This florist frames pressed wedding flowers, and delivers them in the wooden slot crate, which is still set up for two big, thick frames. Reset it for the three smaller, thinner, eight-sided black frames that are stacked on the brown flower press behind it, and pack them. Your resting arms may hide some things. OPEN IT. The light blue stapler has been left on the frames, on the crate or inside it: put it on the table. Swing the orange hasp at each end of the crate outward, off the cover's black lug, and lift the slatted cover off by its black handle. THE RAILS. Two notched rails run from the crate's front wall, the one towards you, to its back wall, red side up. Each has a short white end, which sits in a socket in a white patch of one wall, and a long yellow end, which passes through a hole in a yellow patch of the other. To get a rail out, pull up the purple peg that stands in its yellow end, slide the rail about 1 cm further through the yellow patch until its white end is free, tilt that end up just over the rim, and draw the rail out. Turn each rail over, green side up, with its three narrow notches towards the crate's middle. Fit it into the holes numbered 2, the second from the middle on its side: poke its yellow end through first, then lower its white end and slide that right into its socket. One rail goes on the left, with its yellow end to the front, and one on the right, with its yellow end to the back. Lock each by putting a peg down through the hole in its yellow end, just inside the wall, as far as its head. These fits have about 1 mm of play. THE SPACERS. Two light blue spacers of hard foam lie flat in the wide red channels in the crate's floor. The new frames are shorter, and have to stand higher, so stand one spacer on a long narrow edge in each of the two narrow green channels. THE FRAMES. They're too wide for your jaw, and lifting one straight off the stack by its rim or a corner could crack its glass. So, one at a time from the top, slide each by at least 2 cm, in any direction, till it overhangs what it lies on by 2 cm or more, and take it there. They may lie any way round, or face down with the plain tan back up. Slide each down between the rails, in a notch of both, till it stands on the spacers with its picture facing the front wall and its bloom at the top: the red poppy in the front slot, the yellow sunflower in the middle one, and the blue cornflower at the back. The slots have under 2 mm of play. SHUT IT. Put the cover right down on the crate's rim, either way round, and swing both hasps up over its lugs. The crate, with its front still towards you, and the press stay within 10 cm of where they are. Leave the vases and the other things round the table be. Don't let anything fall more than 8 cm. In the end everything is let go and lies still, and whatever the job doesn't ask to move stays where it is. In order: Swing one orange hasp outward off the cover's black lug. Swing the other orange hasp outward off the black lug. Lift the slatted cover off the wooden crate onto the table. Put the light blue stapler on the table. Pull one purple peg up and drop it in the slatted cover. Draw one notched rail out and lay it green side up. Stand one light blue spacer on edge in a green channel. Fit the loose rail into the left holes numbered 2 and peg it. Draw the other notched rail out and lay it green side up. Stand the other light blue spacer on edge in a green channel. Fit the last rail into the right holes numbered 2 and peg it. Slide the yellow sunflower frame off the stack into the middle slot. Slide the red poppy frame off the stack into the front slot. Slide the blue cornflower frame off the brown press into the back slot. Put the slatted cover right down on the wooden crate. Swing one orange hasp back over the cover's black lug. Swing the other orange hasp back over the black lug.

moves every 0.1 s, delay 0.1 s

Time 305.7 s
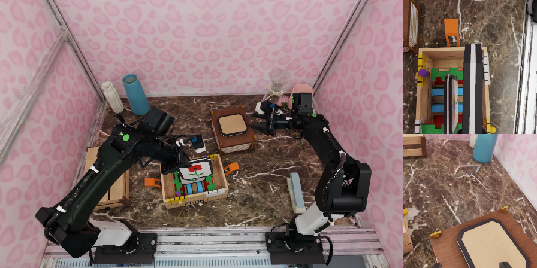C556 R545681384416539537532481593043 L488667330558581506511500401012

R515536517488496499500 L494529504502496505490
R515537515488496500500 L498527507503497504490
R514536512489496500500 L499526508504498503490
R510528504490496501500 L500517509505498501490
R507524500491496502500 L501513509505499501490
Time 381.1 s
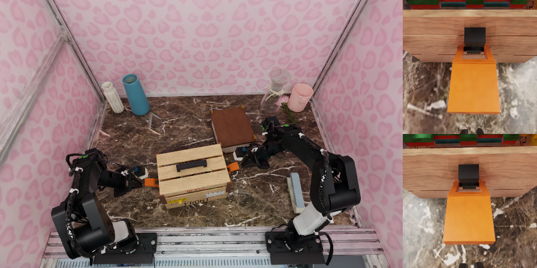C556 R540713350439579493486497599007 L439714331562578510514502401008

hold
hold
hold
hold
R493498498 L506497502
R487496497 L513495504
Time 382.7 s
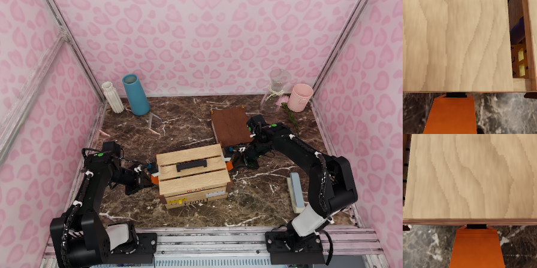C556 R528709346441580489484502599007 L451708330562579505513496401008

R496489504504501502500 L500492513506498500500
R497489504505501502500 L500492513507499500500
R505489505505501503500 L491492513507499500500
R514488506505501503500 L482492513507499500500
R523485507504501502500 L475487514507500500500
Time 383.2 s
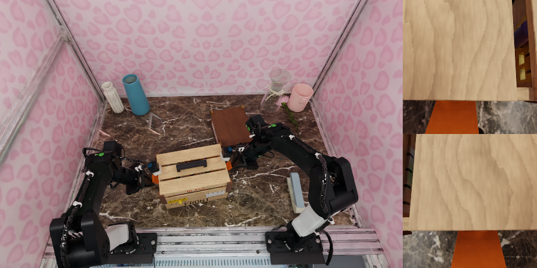C556 R529708346441580491485500599007 L450707330562578507515497401008

R526484506503500502500 L472486513506501500500
R522483503 L478488506503503500500
R524478502501498502500 L476484503501504500500
R529474502501497502500 L472480502500503500500
R523478501500498502500 L477484502
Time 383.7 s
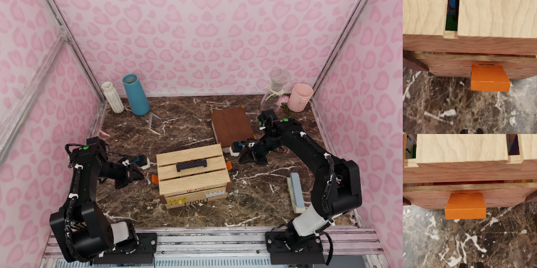C556 R539702351440580495487497599007 L439701336562578513518502402008

R513488496499497502500 L488492496499503501500
R503496491497497502500 L497500492498504501500
R500498492497497502500 L498501494498503501500
R500498495498498502500 L497501496
R499498497499499502500 L496502497
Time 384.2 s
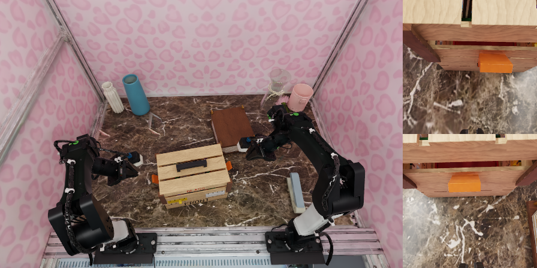C556 R543699350441580494486497599007 L437699336563577512515502401008

R499498498 L496502498
R499498499 L496502499
L497501500
L498500500
hold
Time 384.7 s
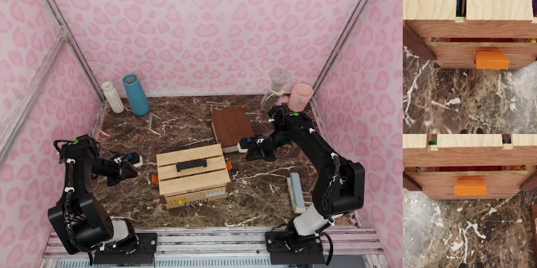C556 R542698350439579493485498599007 L437699335562578510514502401008

hold
hold
hold
R500500500500500500537 L500500500500500500537
R500500500500500500537 L500500500500500500537
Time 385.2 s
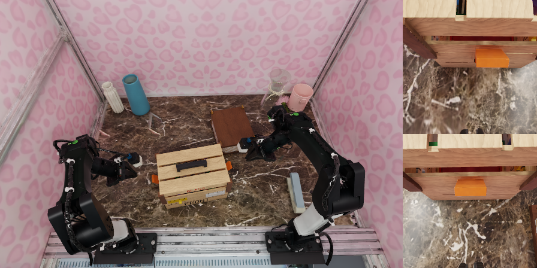C556 R542698350439579493485498599016 L436699335561578510514502401017

R500500500500500500519 L500500500500500500518
hold
hold
hold
hold
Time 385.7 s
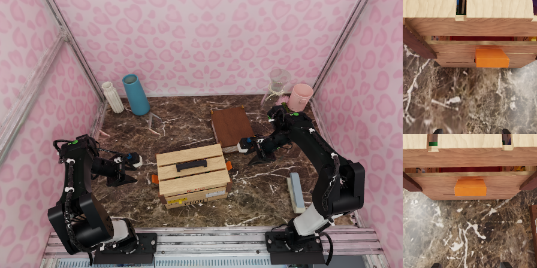C556 R542698350439579493485498599044 L436699335561578510514502401044

hold
hold
hold
hold
hold
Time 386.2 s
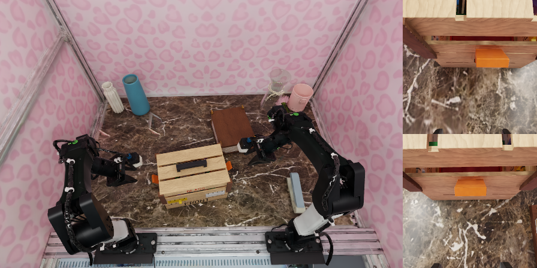C556 R542698350439579493485498599044 L436699335561578510514502401044

hold
hold
hold
hold
hold
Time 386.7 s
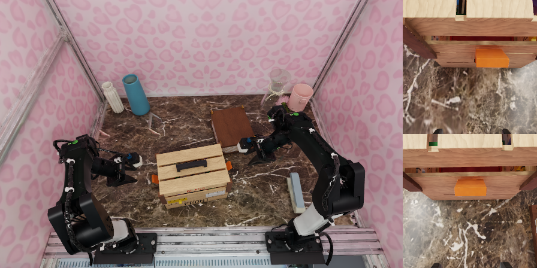C556 R542698350439579493485498599044 L436699335561578510514502401044

done
